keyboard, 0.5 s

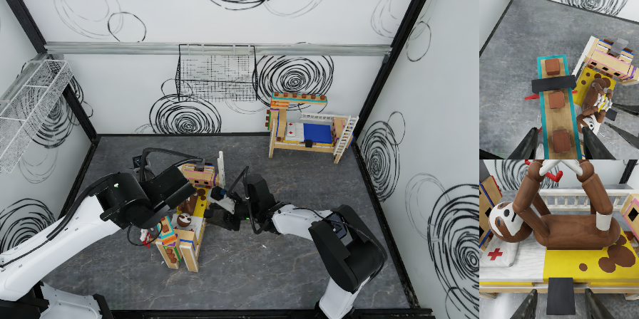R -76 775 422, -89 44 13, 15 0 99, 44. L -209 611 368, -21 76 61, 95 -1 33, 44. Camera 897, 1 77 64, 100 -1 0

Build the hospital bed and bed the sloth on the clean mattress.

L> d15 w7 e6 j1
